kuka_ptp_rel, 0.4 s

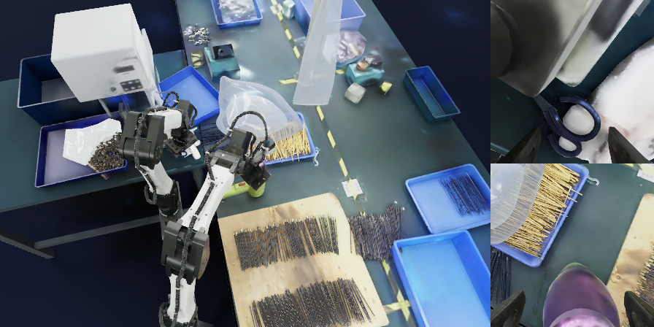R joints 57 118 106 -49 17 27, 320 206 172, 50 24 -83, 42 -91 -1, 94. L joints 67 90 43 -39 -9 -57, 74 433 18, -11 12 -99, 82 57 -2, 65. Camera 173 -254 1087, 11 47 -88, 97 -23 0

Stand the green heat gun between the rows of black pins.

R: PTP_REL {A1 -0.05, A2 -0.02, A3 -0.25, A4 0.23, A5 -0.02, A6 -0.05}
R: GRIP(94.0)
L: PTP_REL {A1 0.00, A2 -0.08, A3 0.07, A4 -0.16, A5 0.00, A6 0.00}
L: GRIP(63.9)
